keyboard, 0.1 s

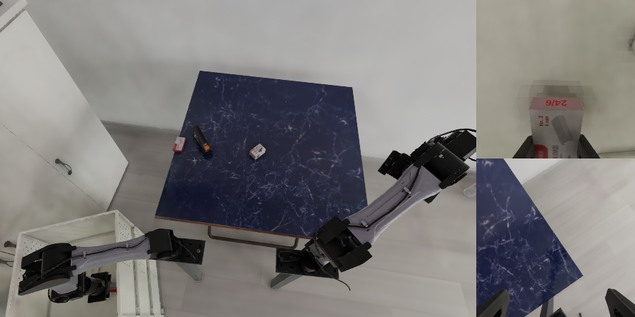R 475 636 325, 32 88 35, 74 0 -67, 92. L -510 1214 93, 5 100 3, -14 -2 99, 38. Camera 947, 2 86 51, 100 -2 0

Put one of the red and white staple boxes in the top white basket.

L> f4 x11
